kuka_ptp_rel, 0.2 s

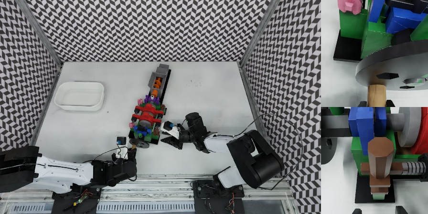R joints 27 84 21 20 -41 -32, 223 -69 49, 20 83 -52, 97 -23 0, 30. L joints -81 73 17 5 -46 -58, 157 76 48, 77 -33 -55, -22 -94 25, 17. Camera -119 -39 880, 52 -1 -85, -1 -100 1

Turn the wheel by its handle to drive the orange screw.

R: PTP_REL {A1 0.59, A2 0.81, A3 0.34, A4 0.96, A5 0.40, A6 0.67}
R: GRIP(30.5)
L: GRIP(0.0)
